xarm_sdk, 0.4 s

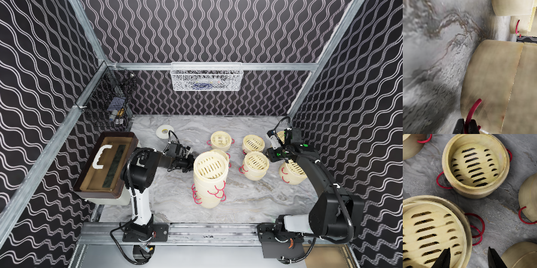R 343 -301 148, 49 15 -86, 32 -95 1, 37. L 332 64 27, 8 -88 -48, 7 -47 88, 6. Camera -115 57 895, 62 0 -79, 0 -100 0
right.set_servo_cartesian([342.7, -301.4, 148.0, 179.2, -30.7, 19.1])
right.set_gripper_position(337)
left.set_servo_cartesian([331.9, 64.3, 27.0, 118.5, 1.5, 6.1])
left.set_gripper_position(58)

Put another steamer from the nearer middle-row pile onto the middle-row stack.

right.set_servo_cartesian([339.0, -298.8, 142.8, 180.6, -30.7, 19.5])
right.set_gripper_position(362)
left.set_servo_cartesian([331.8, 64.1, 27.2, 118.5, 1.5, 6.0])
left.set_gripper_position(43)
